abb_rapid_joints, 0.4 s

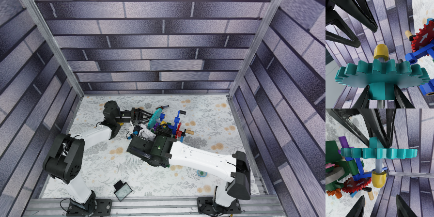R joints 70 94 90 -68 64 -4, 255 -45 294, 88 -19 -43, 35 -34 87, 48. L joints -20 101 59 48 72 102, 336 14 280, -5 -100 2, 31 -4 -95, 36. Camera -115 -36 903, 63 -1 -78, -2 -100 0
T_ROB_R: MoveAbsJ [70.3,93.7,89.5,-68.0,63.9,-4.0], vmax, fine, tool0;
T_ROB_R: g_MoveTo 48.2;
T_ROB_L: MoveAbsJ [-19.5,100.6,58.7,47.9,72.4,102.3], vmax, fine, tool0;
T_ROB_L: g_MoveTo 36.0;

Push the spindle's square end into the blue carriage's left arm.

T_ROB_R: MoveAbsJ [68.0,93.2,90.0,-65.4,57.9,-5.7], vmax, fine, tool0;
T_ROB_R: g_MoveTo 47.8;
T_ROB_L: MoveAbsJ [-19.6,100.6,58.7,48.0,72.4,102.3], vmax, fine, tool0;
T_ROB_L: g_MoveTo 0.0;
